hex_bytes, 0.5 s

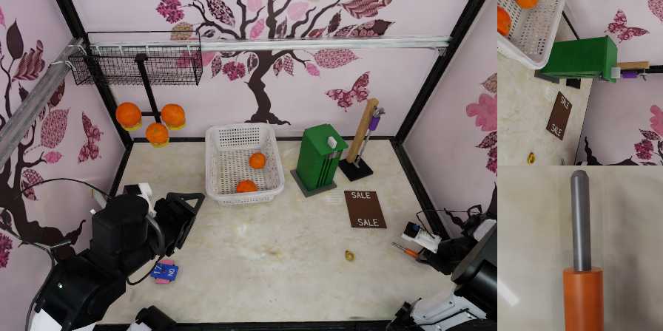R 509 832 350, -23 95 23, 60 -5 80, 15. L -115 505 318, 47 41 78, 40 -89 23, 59. Camera 873, 0 76 65, 100 1 0

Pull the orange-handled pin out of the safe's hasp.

7C27EA8B18148107FCFFF8008008008008008005C8
